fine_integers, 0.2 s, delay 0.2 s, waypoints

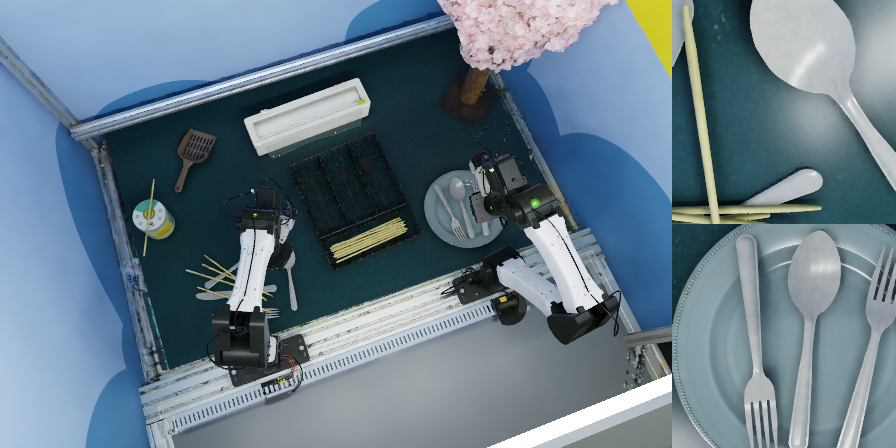R 164 -293 189, 39 0 -92, 0 -100 0, 22. L 216 218 107, -5 5 -100, -71 -71 0, 15. Camera -124 168 1364, 28 -10 -95, -33 -94 0
16390,-29324,18938,30762,-2,6188,2237,21579,21835,10749,-28758,11929,1043,1498

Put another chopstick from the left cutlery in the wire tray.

16425,-29262,18946,30823,-34,6106,2308,21380,27805,4518,-28646,11951,1170,1606
